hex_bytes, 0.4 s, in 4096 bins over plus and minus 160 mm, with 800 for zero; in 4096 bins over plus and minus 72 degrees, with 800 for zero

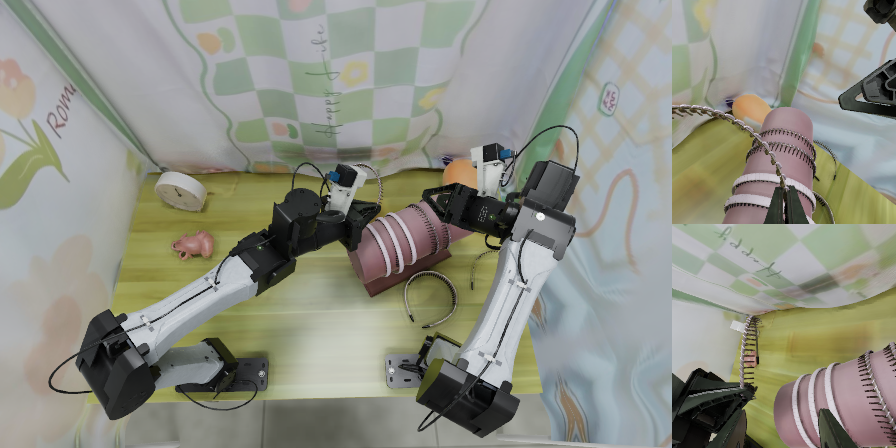R 167 626 371, -64 47 61, 69 70 19, 47. L 59 663 370, 83 27 49, 56 -33 -76, 4. Camera 954, -2 89 45, 100 2 0

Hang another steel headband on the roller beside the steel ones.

80080080080080080079C7F27DE81180E7F47F0FFF
